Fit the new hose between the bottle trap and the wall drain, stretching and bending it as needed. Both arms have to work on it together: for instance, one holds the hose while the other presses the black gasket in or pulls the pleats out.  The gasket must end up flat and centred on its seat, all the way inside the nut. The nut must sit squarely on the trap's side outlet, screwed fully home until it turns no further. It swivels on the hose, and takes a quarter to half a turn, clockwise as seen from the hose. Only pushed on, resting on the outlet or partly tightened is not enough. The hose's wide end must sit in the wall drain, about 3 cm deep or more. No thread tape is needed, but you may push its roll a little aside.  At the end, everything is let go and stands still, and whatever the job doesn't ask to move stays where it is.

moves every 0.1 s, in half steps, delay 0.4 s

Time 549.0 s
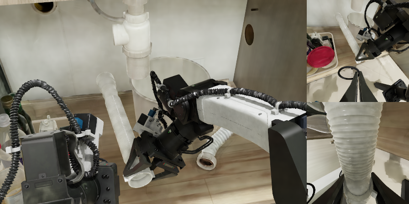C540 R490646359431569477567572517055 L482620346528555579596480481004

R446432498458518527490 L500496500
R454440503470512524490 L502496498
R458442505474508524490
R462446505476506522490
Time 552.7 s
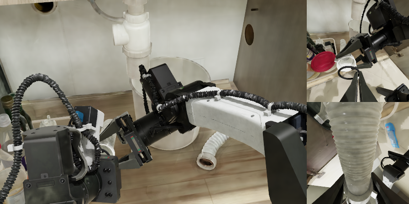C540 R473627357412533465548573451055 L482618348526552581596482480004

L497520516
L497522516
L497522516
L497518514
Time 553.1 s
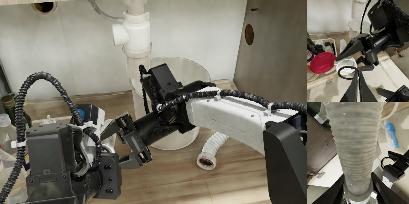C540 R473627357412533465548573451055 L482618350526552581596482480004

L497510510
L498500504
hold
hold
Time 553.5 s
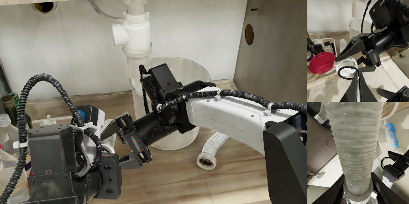C540 R473627357412533465548573451055 L482621351526553581596482481004

hold
hold
L500504502
L502508506
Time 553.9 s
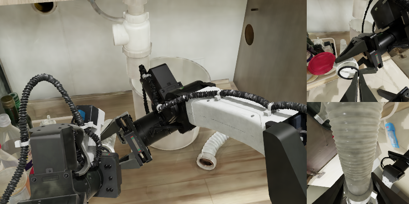C540 R473627357412533465548573451055 L482621352526552581596482481004

L501510510500496504497
L499510514499490508497
L497508516499480512497
L491508517499472516497
L485506515499474512497
L477504512499476508497
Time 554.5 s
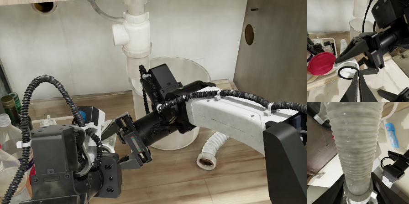C540 R473628356413534465548573450055 L483622353525553581597483481004

L475502508500482504497
L482502505500488502497
L488502505500492502497
L494502504
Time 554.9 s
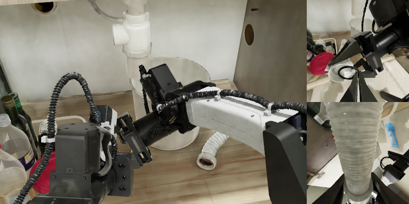C540 R473628357413534465548572450055 L484623354517554582599488487004

L496502504
L496502502
hold
hold
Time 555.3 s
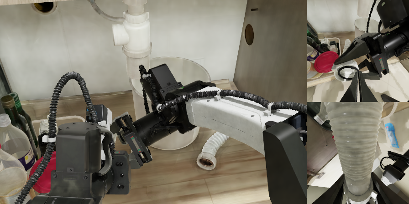C540 R473628357413534465548572450055 L482623354513554583599489492004

hold
L502500500500502500514
L502500500500500500509
L502500500500502500506
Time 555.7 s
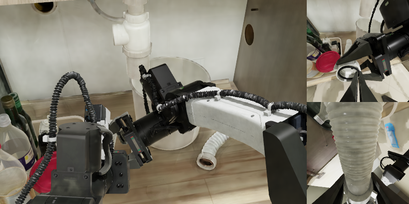C540 R473628357413534465548573450055 L482623355511554583599490493004

hold
hold
hold
hold
hold
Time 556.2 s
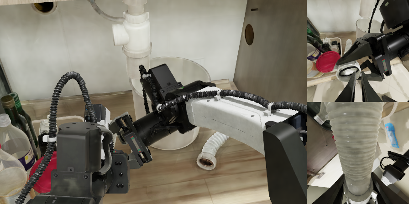C540 R473628357413534465548572450055 L482623355511554583599490493013

hold
L501494492
L501488482
L493488481500492506517
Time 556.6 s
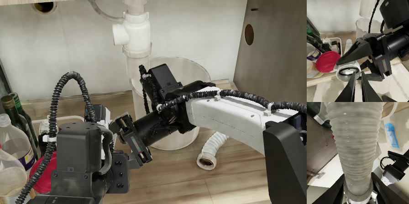C540 R473628357413534465548572450055 L482623355511554583599490493013

L487490483497486510517
L483494485497484510509
L473492486497478510500
L469490490499476510500
L469492490497474512500
L469490490499476512500
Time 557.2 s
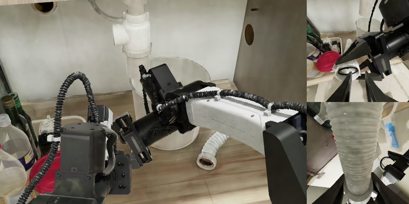C540 R473628357413534465548573450055 L482624354509555583600493495029

L473490490499480508500
L477490490500486506500
L483490491498490502500
L489490489498492502500
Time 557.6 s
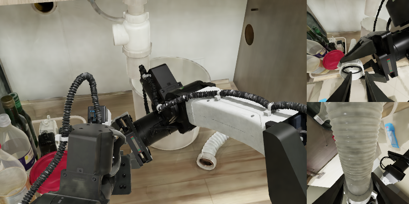C540 R473628357413534465548573450055 L480624354499555583600498503029

L489492489498494502500
L489492489498494502500
L493490491
L494488494
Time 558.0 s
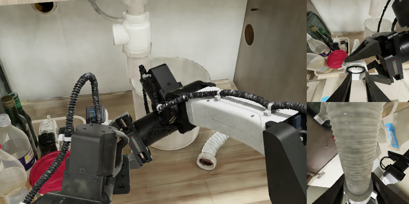C540 R473628357413534465548573450055 L478624354495555584600500506029

L496490496
L500496498
hold
hold
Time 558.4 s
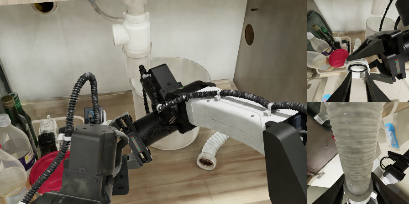C540 R473628357413534465548573450055 L477623353492556583600501509029

hold
hold
L502496506
L501496510
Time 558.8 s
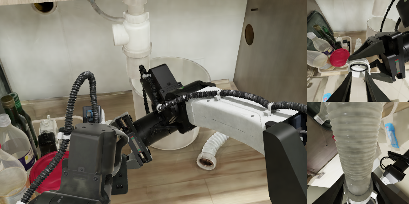C540 R473628357413534465548573450055 L477623353492556583600501509029

L499500516
L499506520
L500506520
L503502518
L505500516
L505498516
L505500516
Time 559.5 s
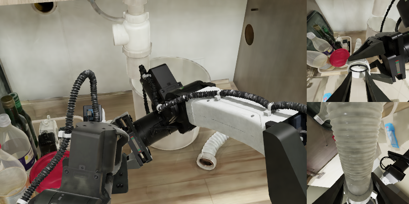C540 R473628357413534465548573450055 L476623353491557582600501510029

L505500514
L505502512
L506504506
L504508504
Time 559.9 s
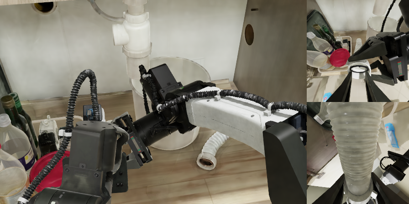C540 R473628357413534465548573450055 L476623354491556582599501510029

L502510500
L500512498
L500512498
L500510498
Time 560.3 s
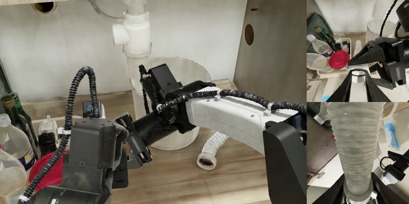C540 R473628357413534465548573450055 L477622356492554584600500509029

L500506498
L500504498
hold
hold
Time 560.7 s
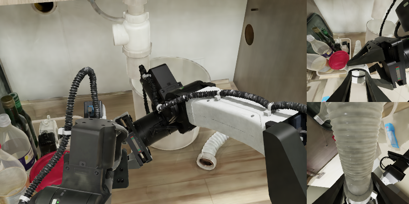C540 R473628357413534465548573451055 L477623356492555583600501509029

hold
L498506502
L498510506
L498510506
L497508510
L497504514
L497504512
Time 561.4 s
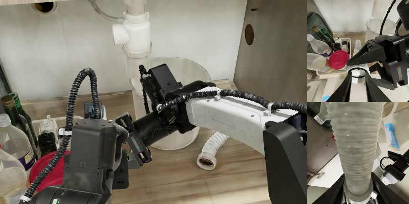C540 R473628357413534465548573451055 L477624356492556583600501509029

L499504510
L500500506
L500498504
L500498504
